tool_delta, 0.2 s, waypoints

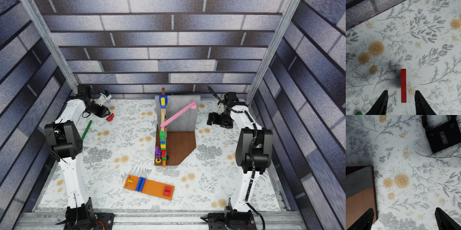R 239 781 583, -21 92 32, 97 23 -2, 87. L -400 788 681, 27 84 47, 85 2 -52, 38. Camera 875, 0 77 64, 100 0 0

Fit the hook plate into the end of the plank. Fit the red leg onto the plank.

R557530522497505464501 L491501511501495497501
